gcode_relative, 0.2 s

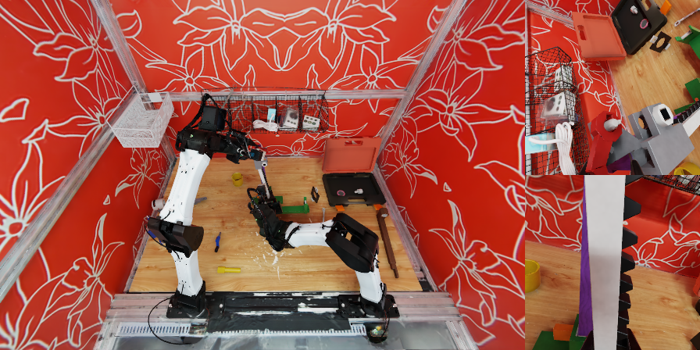R 380 41 158, 99 -5 -14, -1 -96 26, 18. L 414 91 375, 41 -72 -56, -57 28 -77, 27. Camera -138 59 881, 65 1 -76, 0 -100 -1

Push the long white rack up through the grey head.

T1 G91 G1 X-0.3 Y-0.1 Z-2.0 A1.3 B-1.3 C-0.4 S0.0
T2 G91 G1 X-1.1 Y-0.2 Z-0.2 A0.0 B0.0 C0.0 S27.1
